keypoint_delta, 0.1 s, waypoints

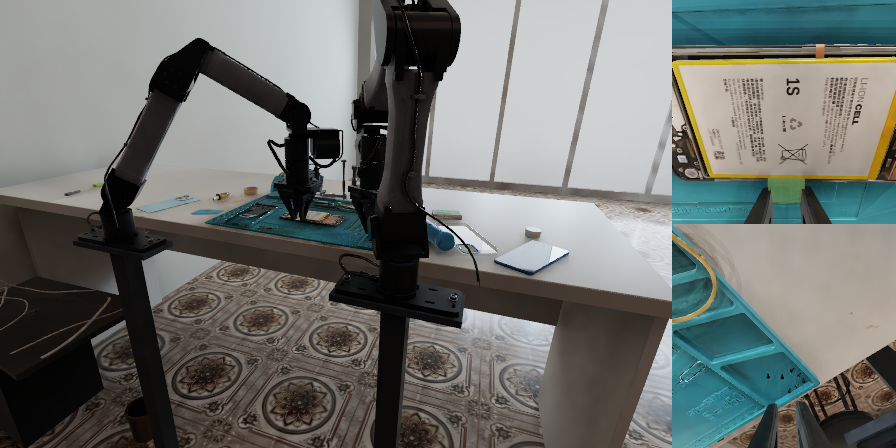R 77 277 727, 0 100 -8, 52 -7 -85, 14. L -92 296 862, -1 100 0, 92 1 -40, 19. Camera 316, 0 34 94, 100 0 0

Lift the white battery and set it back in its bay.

R499499501497500505502500497 L495467499505499511531502500
